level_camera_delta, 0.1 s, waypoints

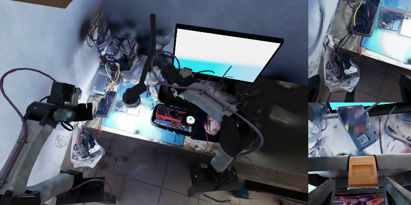R 121 730 538, 22 75 63, 94 2 -35, 55. L -321 675 369, -2 88 48, 100 -2 8, 89. Camera 937, -1 85 53, 100 2 0

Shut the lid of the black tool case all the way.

R502518501496498499501 L500501500501501500501
